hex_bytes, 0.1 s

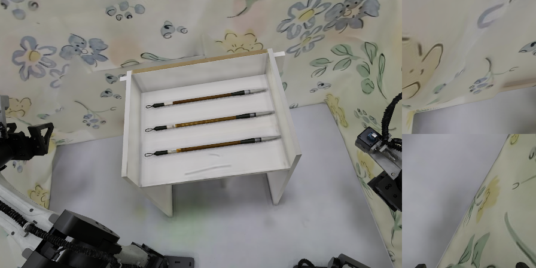R 306 590 190, 0 90 43, 77 -28 57, 62. L -472 533 320, 7 54 84, 100 0 -8, 94. Camera 853, -11 88 46, 99 12 0

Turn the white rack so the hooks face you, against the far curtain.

7F77A78178157FC71259E800800800800800800000
